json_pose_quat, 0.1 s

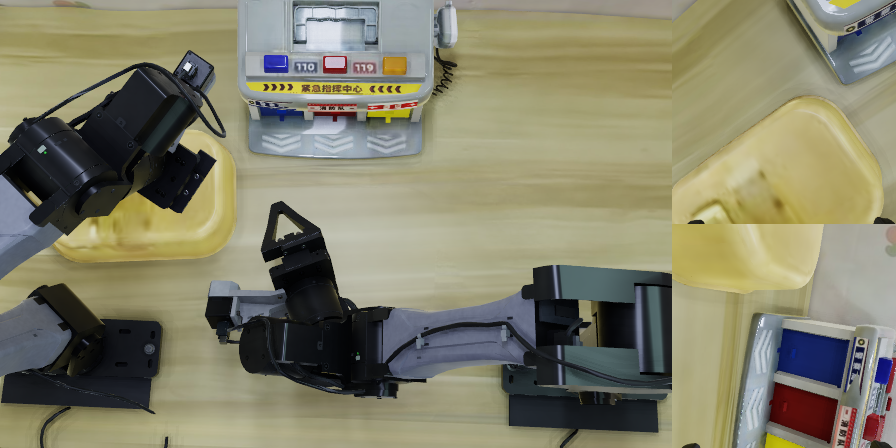R 134 57 100, 85 35 -40, 36 17 92, 77. L 206 190 187, 45 -6 -89, -49 -85 -19, 78. Camera -87 -10 1053, 24 1 -97, 4 -100 0
{"right": {"position": [0.134, 0.057, 0.100], "rotation": [0.308, 0.460, 0.698, 0.454], "gripper": 0.077}, "left": {"position": [0.206, 0.190, 0.187], "rotation": [0.034, -0.934, 0.271, -0.230], "gripper": 0.078}}

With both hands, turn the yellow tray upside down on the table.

{"right": {"position": [0.134, 0.059, 0.101], "rotation": [0.303, 0.462, 0.696, 0.458]}, "left": {"position": [0.206, 0.189, 0.187], "rotation": [0.034, -0.934, 0.272, -0.231]}}
